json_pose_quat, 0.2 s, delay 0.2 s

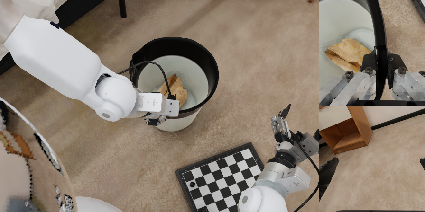R 669 -69 315, 96 23 -16, 16 -92 -37, 101. L 458 218 214, 50 -12 -85, -72 -60 -34, 11. Camera 122 -76 1142, 32 32 -89, 71 -70 0
{"right": {"position": [0.669, -0.069, 0.315], "rotation": [0.196, -0.759, 0.057, -0.619], "gripper": 0.101}, "left": {"position": [0.458, 0.218, 0.214], "rotation": [0.063, -0.855, 0.442, -0.262], "gripper": 0.011}}

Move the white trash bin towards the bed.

{"left": {"position": [0.458, 0.219, 0.222], "rotation": [0.062, -0.856, 0.443, -0.262], "gripper": 0.000}}
